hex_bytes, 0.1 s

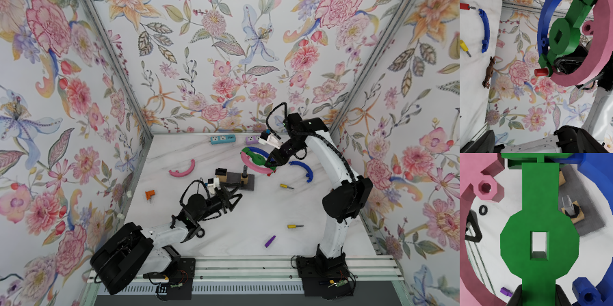R 164 647 473, -59 81 -4, 48 39 79, 24. L 37 688 365, 86 -3 51, -10 -99 13, 68. Camera 892, 0 77 63, 100 0 0

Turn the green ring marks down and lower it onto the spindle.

83581A84A7727B1766FEC804804805800800800474
